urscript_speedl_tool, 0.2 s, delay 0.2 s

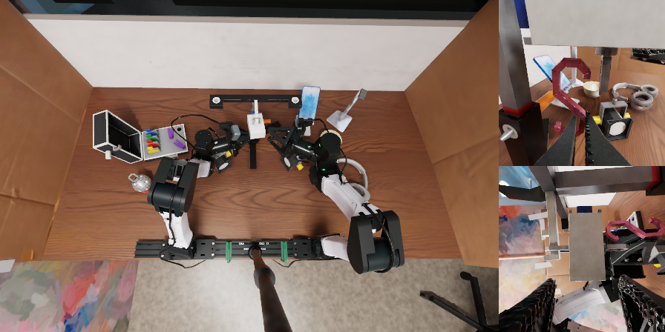R 88 636 335, -90 2 43, 1 100 -3, 54. L 26 725 379, 95 -1 30, 30 -4 -95, 5. Camera 902, 2 94 33, 100 -2 0

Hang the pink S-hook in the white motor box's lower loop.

speedl(in_tool([0.000, 0.000, 0.000, 0.00, 0.00, 0.00]), a=5) # right
rq_move(103) # right
speedl(in_tool([0.000, -0.001, -0.001, 0.00, 0.00, 0.00]), a=5) # left
rq_move(255) # left
